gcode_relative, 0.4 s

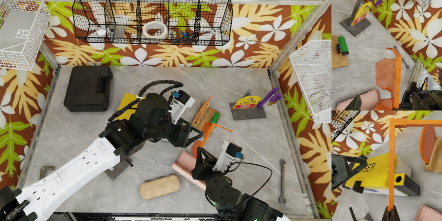R 237 -117 222, 90 27 -35, -1 -78 -62, 5. L 290 -93 270, 18 -86 -48, -68 -46 58, 59. Camera 66 -2 834, 46 -1 -89, 1 -100 1

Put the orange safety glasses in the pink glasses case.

T1 G91 G1 X-0.1 Y-0.5 Z-1.1 A-0.3 B0.0 C0.0 S0.0
T2 G91 G1 X2.1 Y-20.6 Z-10.3 A0.0 B-0.6 C-0.6 S59.1
